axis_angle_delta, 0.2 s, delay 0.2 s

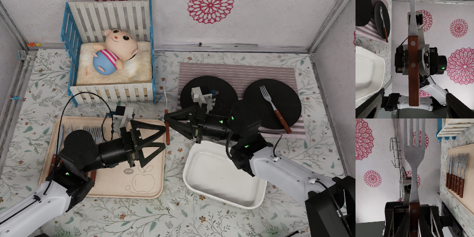R 320 2 237, 21 98 -4, -7 -3 -100, 13. L 263 24 241, 32 -95 -5, 5 -4 100, 88. Camera 5 0 858, 45 -3 -89, -1 -100 3

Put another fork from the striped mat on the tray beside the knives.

right position: -0.6 0.0 1.2; rotation: 0.44 -0.89 0.13 3.4; gripper: 0.0
left position: 0.3 -1.2 0.9; rotation: -0.59 -0.80 -0.14 2.5; gripper: 8.8
